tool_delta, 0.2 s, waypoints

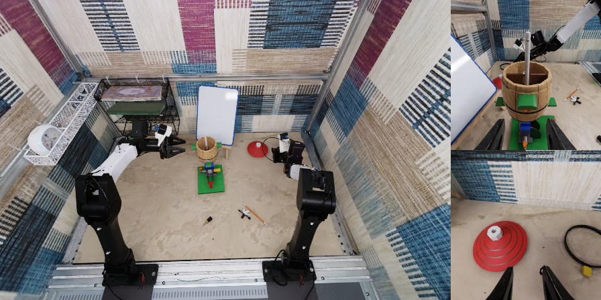R 259 814 653, -22 46 86, 97 6 22, 28. L -191 653 546, 98 15 9, 9 1 -100, 45. Camera 902, -1 78 62, 100 1 0

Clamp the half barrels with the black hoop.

R478546506480499509499 L500500500500500500501
